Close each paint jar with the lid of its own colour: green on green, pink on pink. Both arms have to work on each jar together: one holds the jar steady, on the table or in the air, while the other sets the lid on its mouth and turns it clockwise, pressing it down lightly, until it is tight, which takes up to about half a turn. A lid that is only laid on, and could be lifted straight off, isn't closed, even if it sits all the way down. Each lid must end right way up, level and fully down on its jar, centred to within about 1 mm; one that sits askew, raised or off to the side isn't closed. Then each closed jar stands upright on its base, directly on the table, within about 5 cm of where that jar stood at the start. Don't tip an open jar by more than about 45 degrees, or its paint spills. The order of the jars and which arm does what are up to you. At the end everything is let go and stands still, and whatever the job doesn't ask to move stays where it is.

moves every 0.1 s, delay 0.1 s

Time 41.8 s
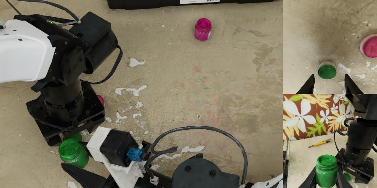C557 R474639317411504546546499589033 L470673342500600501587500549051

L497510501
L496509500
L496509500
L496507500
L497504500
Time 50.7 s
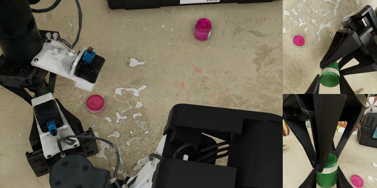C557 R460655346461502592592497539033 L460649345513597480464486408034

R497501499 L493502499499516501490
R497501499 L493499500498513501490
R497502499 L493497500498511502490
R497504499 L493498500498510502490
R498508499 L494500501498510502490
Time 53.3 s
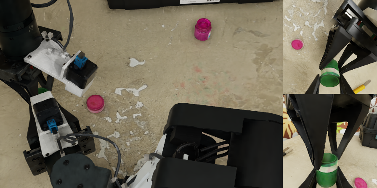C557 R458653346459500591591501541032 L459647345510597476451484414034

R502505500500501497500
R502505500500501497528
R502504501500501497528
R502499501500501500517
R498486502502501506500 L508499502501499496490
R496480501503500508500 L510499502501499495490
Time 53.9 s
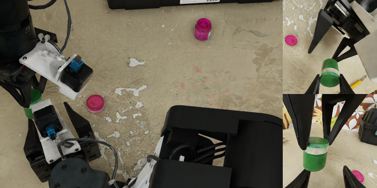C557 R460659346459507591591492541059 L456647345504597476452481415034

R496480501503500508500 L510499503501498495490
R498481496502500508500 L510499503501499495490
R500484491502500507500 L509500503501499495490
R509482483501499505500 L506500502501499497490
R517480473501497504500 L504500501
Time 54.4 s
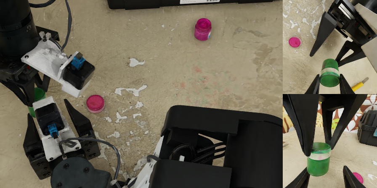C557 R462657344460504592591495540059 L458647345509597477452484414034

R530464480500493503500
R538447493501490505500
R549441503500486506500
R554448507500483504500
R556471508499480501500 L504503495501501501490
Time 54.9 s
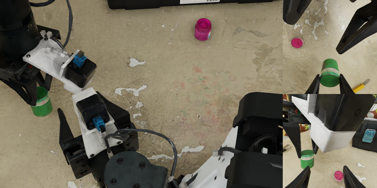C557 R484638344452501588588499548059 L458647346509597477452484414034

R552489506498477499500 L508505491502503502490
R542504501498477498500 L518512478505501504490
R533509495497477498500 L525518468507499507490
R518507488498479499500 L530525456511495509490
R511503485498481501500 L533529453516492509490
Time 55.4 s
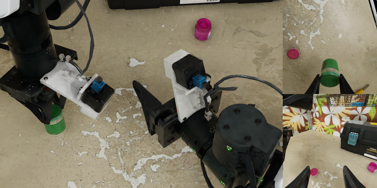C557 R504639350440504580580498560059 L467652335504598480450485415034

R505501485499484501500 L526533458517493506490
R504501487499487501500 L521533467518494503490
R502501488499490501500 L513532486515495500490
R502500490499492501500 L508531499512496499490
R500499491500494501500 L505525508509497499490
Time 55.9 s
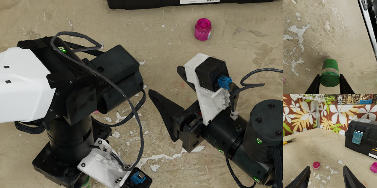C557 R507640347431505572572499569059 L475664317499600494450494413034

R500499493500496501500 L503520510507498499490
R499499494499496501500 L502516509505499500490
R499499495500497501500 L499515506504499501490
R499498495500497501500 L497513504503500503490
R500499495 L496512503502500503490
